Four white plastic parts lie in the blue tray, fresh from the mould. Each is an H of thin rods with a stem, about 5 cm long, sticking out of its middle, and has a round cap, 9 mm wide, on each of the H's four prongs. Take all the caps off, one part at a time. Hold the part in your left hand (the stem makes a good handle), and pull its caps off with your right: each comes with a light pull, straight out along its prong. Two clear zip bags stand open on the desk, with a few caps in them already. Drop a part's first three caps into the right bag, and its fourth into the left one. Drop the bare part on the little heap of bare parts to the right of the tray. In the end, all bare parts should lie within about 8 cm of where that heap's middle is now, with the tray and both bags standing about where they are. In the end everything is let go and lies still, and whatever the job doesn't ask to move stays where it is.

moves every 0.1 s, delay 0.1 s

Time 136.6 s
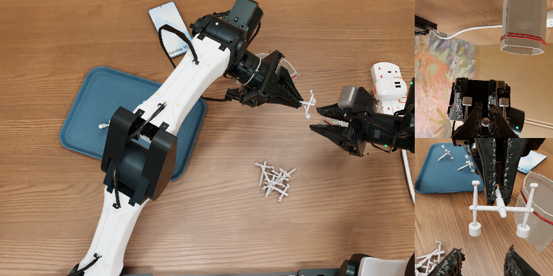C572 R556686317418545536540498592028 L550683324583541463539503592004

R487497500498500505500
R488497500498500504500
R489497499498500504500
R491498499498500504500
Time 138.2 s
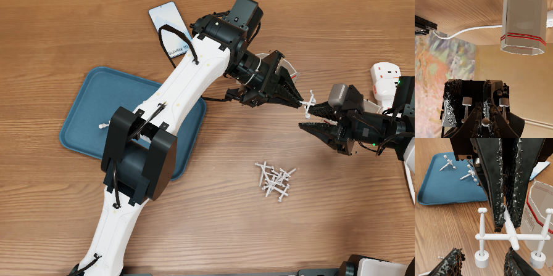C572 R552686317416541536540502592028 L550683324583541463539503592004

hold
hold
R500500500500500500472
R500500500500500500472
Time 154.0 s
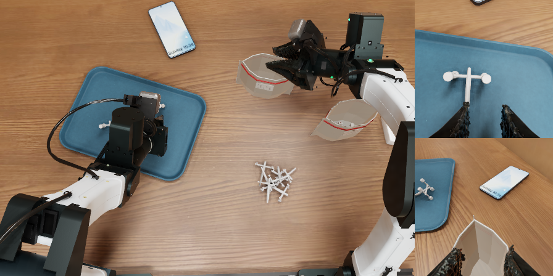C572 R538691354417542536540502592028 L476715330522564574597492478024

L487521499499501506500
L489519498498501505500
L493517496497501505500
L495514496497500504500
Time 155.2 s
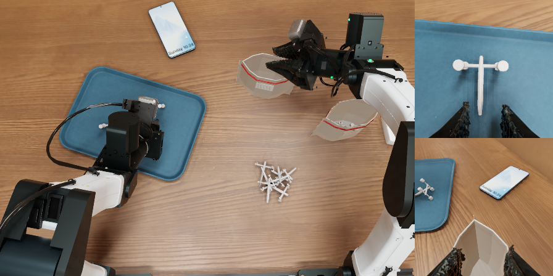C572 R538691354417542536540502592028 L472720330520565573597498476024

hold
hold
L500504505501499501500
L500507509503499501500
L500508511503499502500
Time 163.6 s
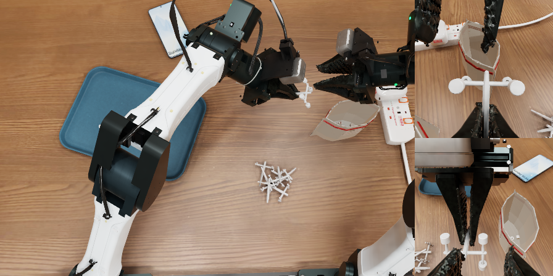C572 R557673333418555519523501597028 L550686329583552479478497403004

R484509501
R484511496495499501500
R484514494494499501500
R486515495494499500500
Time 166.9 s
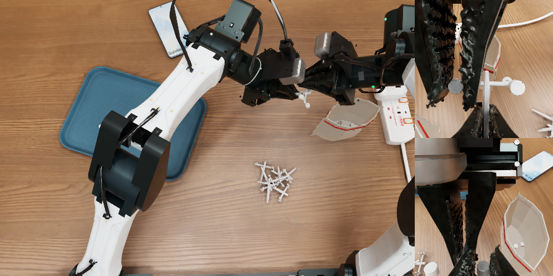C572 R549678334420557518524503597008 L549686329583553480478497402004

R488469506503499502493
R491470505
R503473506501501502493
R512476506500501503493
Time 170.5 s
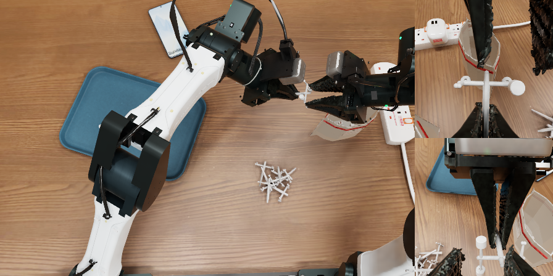C572 R552676324419555518522500598028 L549686329583552480478497402004

R494497506500501501500
R493501503
R493504501
R494506499497501501500
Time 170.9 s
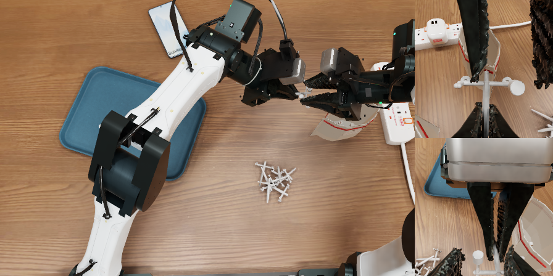C572 R550676326419555520522499597028 L549686329583552480478497402004

R495507498496501501500
R495508499497501500500
R497506499
R498504499
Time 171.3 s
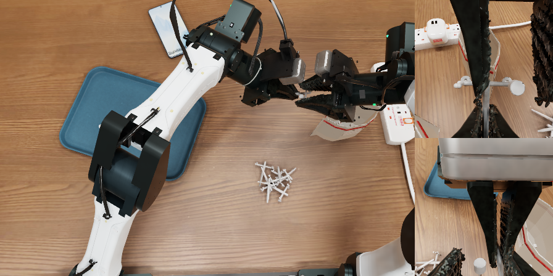C572 R548679326419555519523500597028 L549686329583552480478497402004

hold
hold
hold
R500501500499500500472
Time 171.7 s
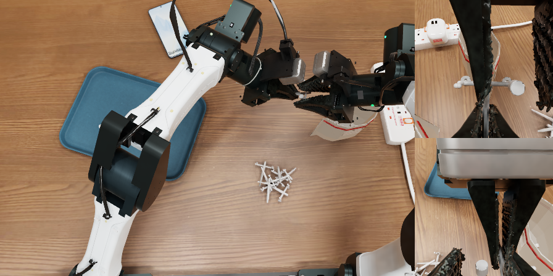C572 R548679325419555519523501597028 L549686329583552480478497402004

R500501500499500500472
R500501500499500500493
R500501500499500500493
R500501500499500500493
R497492502500500500493
R494484504
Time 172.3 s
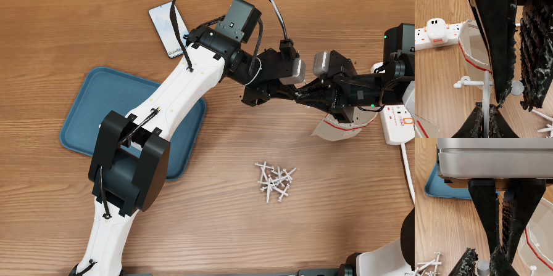C572 R548679325419555519523502597008 L549686329583552480478496402004

R491478506
R488473507503500501493
R488471506503500502493
R491470505503500502493
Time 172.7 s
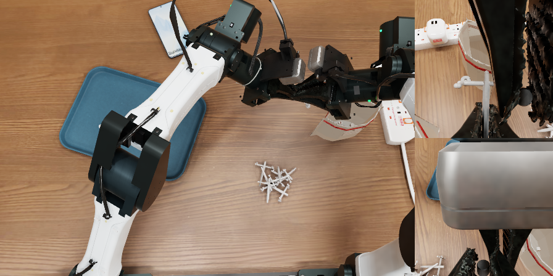C572 R545675326419557518523503597008 L549686329583552480478496402004

R502470506502501502493
R512471506502501503493
R525487505502502503493
R534503506503503504493
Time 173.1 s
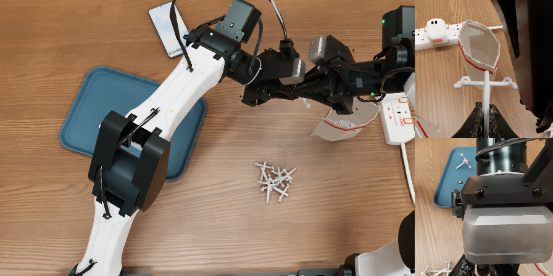C572 R546668325419556517524506597008 L549686329583552480478496402004

R535513505502502503493
R534521504502502503493
R534527504503502503493
R536531503503502503493
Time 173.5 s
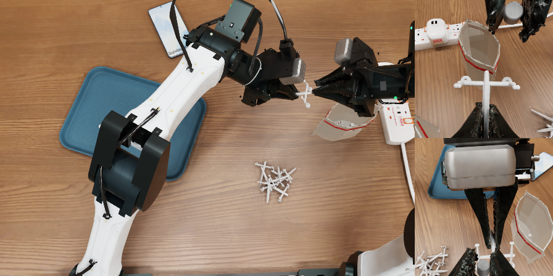C572 R556672326420556521528505596008 L549686329583552480478496402004

R526524503502501503493
R525524503502501503493
R528526502503502503493
R535532502502503503493
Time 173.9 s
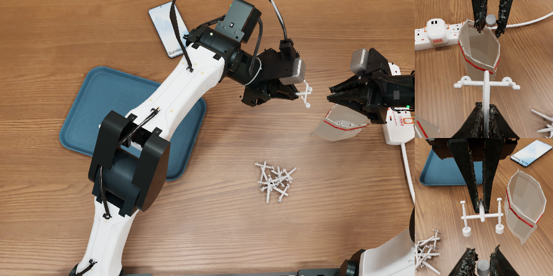C572 R566680326420556524531505595008 L550686329583552480478496402004

R528526502502502502493
R527526502502502501493
R529527502503502501493
R529528502502502501493
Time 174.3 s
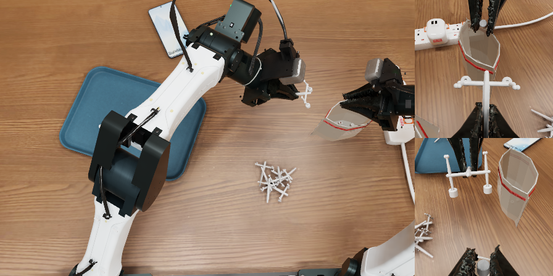C572 R573686326421555526534505594008 L550686329583552480478496402004

R527526501501502500493
R523522501
R517517501
R513513502
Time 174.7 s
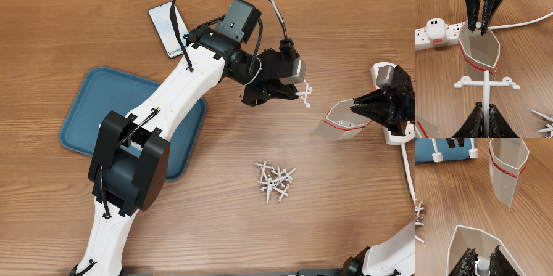C572 R580693326421555528537505593008 L550686329583552480478496402004

R509505503503500499521
R509501504503501499521
R499498502503500500515
R490494500503498500500
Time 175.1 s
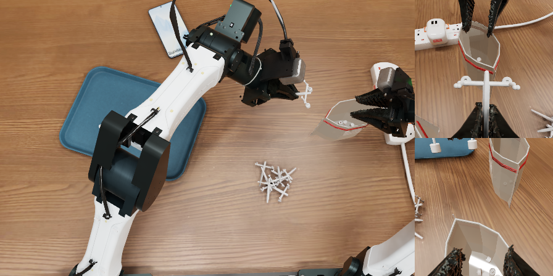C572 R580693326421555528536504593028 L550686329583552480478496402004

R478490497502496501500
R468485496502495501500
R462482496502494502500
R462482495502495503500
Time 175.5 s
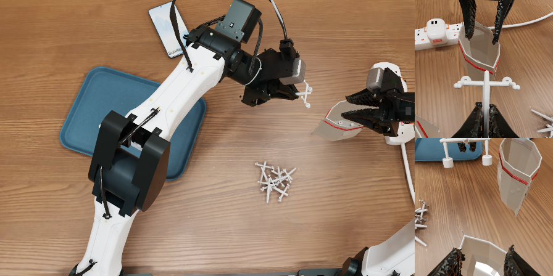C572 R572691325420556524530502595028 L550686329583552480478496402004

R465484495501496503500
R469488497500497504500
R474491498499499504500
R479494499499500504500
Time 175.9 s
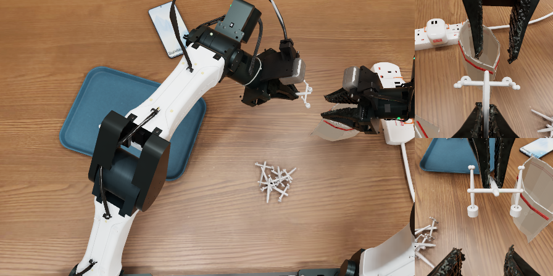C572 R561688324419555520524500597028 L550686329583552480478496402004

R483494499498500504500
R486493499499500503500
R489495500
R491498501
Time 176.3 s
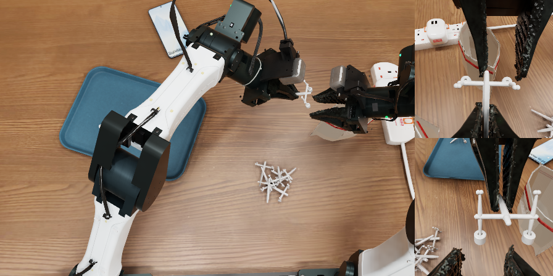C572 R557688323419555518523501597028 L550686329583552480478496402004

R492500501500501502500
R491501501499501501500
R491500500
R494499500
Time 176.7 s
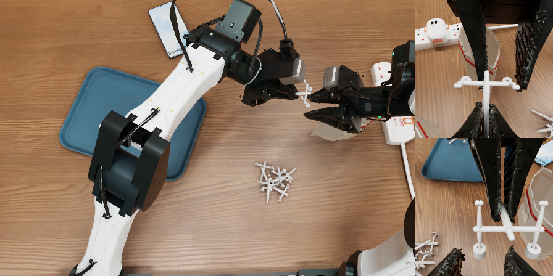C572 R554689324419555518523501597028 L550686329583552480478496402004

R498499499
hold
R500498500
R500498500
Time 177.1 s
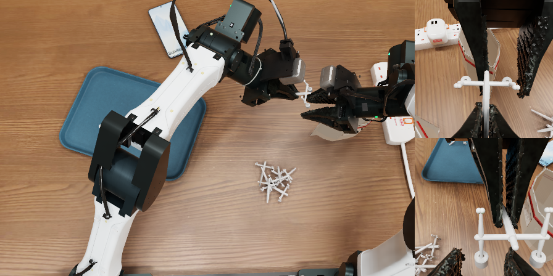C572 R553689324419555518523503597028 L550686329583552480478496402004

R500498500
R500498500
hold
hold
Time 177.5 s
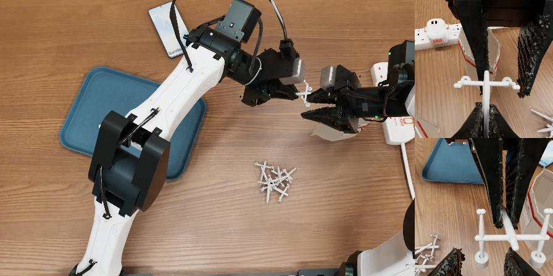C572 R553689324419555518524502597028 L549686329583552480478496402004

hold
hold
R500499500500500500472
R500499500500500500472
R500499500500500500493
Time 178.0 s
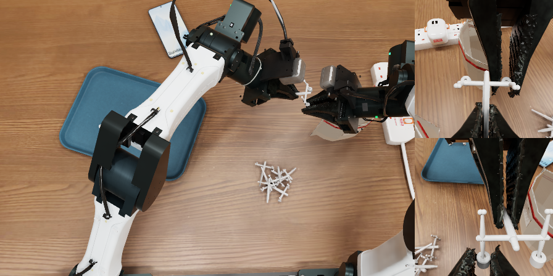C572 R553689324419555518524502597008 L550686329583552480478497402004

R500499501500500500494
R500499501500500500494
hold
R506508501
R512517501499501501494
R514522499
R515526498
R517529496
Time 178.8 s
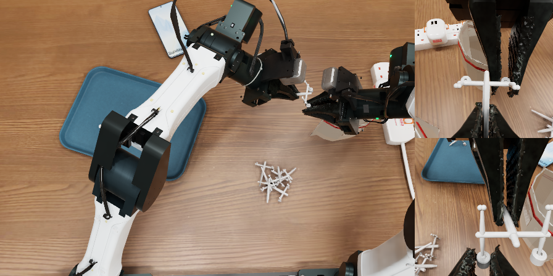C572 R555691323418554519524502597008 L550686329583553479478497403004

R518528495497500500494 L498500501
R521517497499499499494 L499500501
R526507500
R535497503502500498493
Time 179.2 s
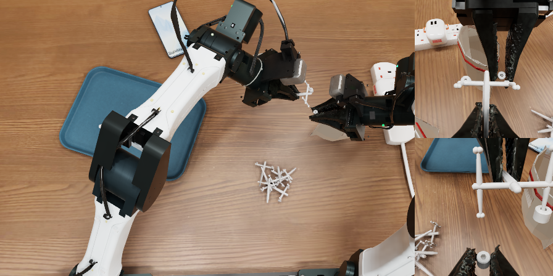C572 R559694322418554518525506597008 L550686329583553479478497403004

R543492509505502496493
R537495508505501495493
R538505511504503496493
R541514513502505497493
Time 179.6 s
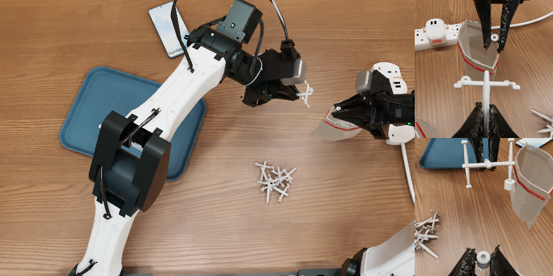C572 R570690323419554522529503596008 L550686329583553479478497403004

R536516511500505498494
R530514508499505498493
R525511508500504498493
R520510507
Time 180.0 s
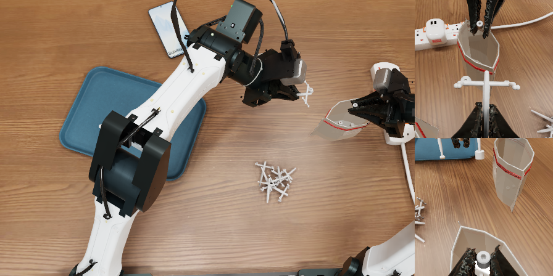C572 R579692326421555529536502593008 L550686329583553479478496403004

R514510505
R509508504499500498521
R508506504500499498521
R498499507501498498515
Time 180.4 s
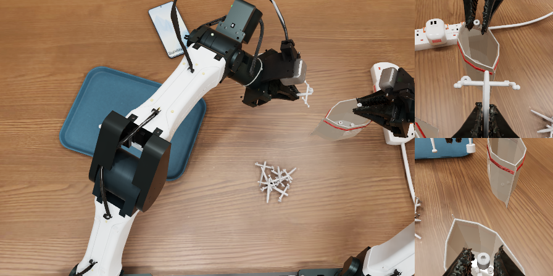C572 R581692326422555530537502593020 L550686329583553479478496403004

R487494510502496498500
R476490512502494499500
R466485514502493499500
R468483514503494500500
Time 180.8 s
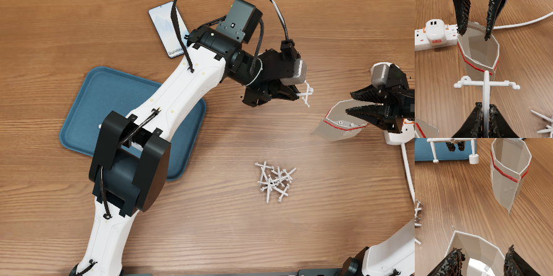C572 R574691328421555525531501595028 L550686329583552479478497403004

R469482513502495500500
R472484513502496501500
R474486512502497501500
R478487511501498501500
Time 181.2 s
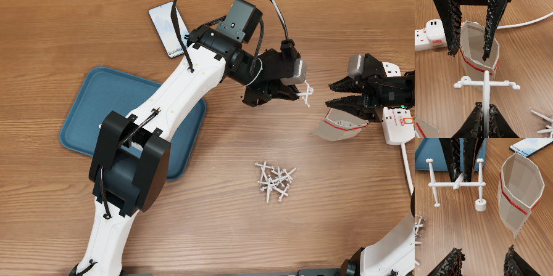C572 R565688330419556521525500597028 L550686329583552479478497403004

R484487509
R488491507
R490495506501500501500
R490498503
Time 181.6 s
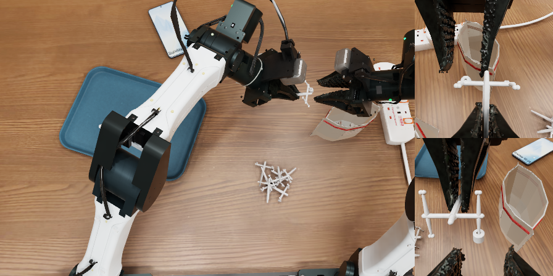C572 R560687332419556520524500597028 L550686329583552479478497403004

R490501501
R490503500498500501500
R490504498497500501500
R490505498
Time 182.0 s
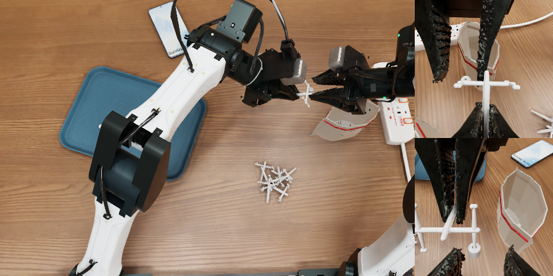C572 R557687334419555520524500597028 L550686329583552479478497403004

R493504497
R496502497
R498500498
R498500499
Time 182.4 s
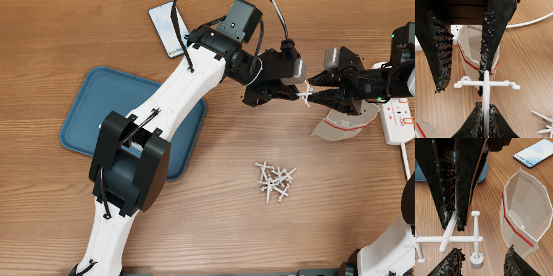C572 R556688333419555519524502597028 L550686329583552479478497403004

R498500499
R498500499
R498500499
hold
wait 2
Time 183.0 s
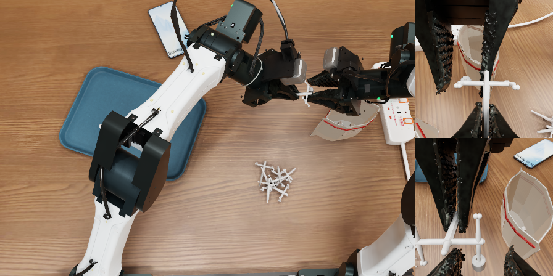C572 R555688333419555519524502597028 L550686329583552479478497403004

hold
R500500500500500501472
R500500500500500500472
R500500500500500500493
R501500501500500500493
